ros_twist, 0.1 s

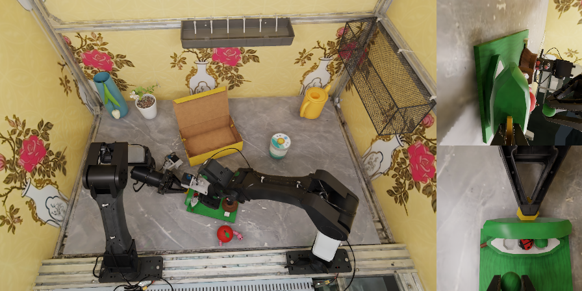R 218 72 79, 16 53 -84, 96 -29 0, 16. L 262 143 44, -27 -90 -34, -10 -33 94, 4. Camera -122 11 919, 55 0 -84, -3 -100 -2

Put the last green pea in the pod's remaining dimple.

right_twist: {linear: {x: 0.012, y: 0.043, z: -0.069}, angular: {x: 0.00, y: 0.00, z: 0.00}}
right_gripper: {position: 0.011}
left_twist: {linear: {x: 0.000, y: 0.000, z: 0.000}, angular: {x: 0.00, y: 0.00, z: 0.00}}
left_gripper: {position: 0.000}
